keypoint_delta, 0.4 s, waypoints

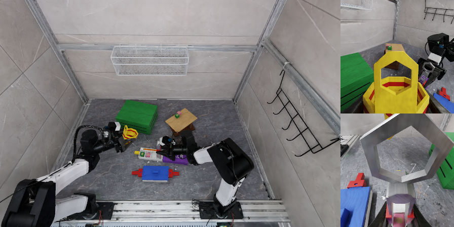R -50 788 411, -94 31 14, 14 -2 99, 26. L -193 678 435, 85 12 51, 52 -11 -84, 67. Camera 877, 1 76 65, 100 -1 0

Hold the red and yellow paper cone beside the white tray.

R502504499501500503499502490 L500498501496505504504503493
